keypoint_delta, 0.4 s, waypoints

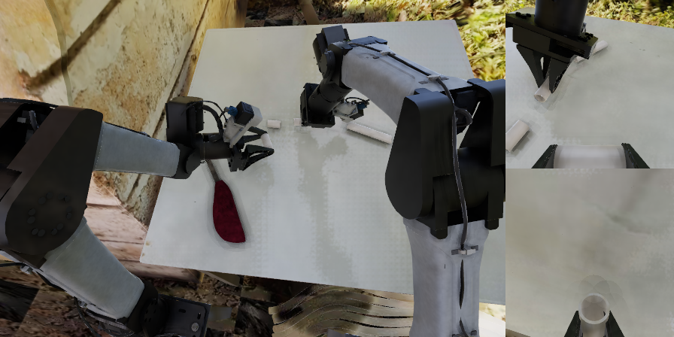R 88 516 423, -28 93 24, -1 24 -97, 17. L -15 471 327, 91 33 23, 25 -1 -97, 49. Camera 550, -8 87 49, 100 9 0

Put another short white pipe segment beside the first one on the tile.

R502509499503505483504496517 L500500500489501542511500458
